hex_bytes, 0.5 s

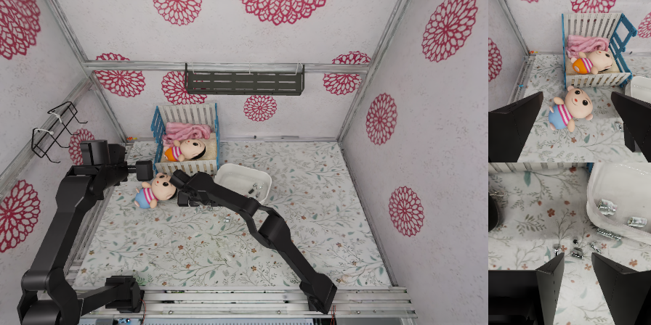R -152 805 460, 0 93 38, 100 0 0, 34. L -372 594 471, 1 63 77, 100 -1 0, 86. Camera 881, 0 77 63, 100 0 0

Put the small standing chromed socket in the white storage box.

81180890C8027F1801B4E800800800800800800000
